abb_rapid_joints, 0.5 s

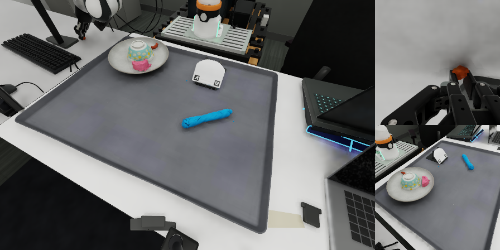R joints -41 40 -10 -120 27 195 -7, 372 -580 2, 20 -54 -82, 93 36 0, 16. Camera 900 302 416, -51 -23 -83, -43 90 2
MoveAbsJ [-41.0,40.3,-9.8,-120.4,27.1,195.3,-6.9], vmax, fine, tool0;
g_MoveTo 16.0;

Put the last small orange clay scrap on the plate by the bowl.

MoveAbsJ [-35.9,34.2,-15.3,-122.9,28.4,190.7,-7.4], vmax, fine, tool0;
g_MoveTo 0.1;
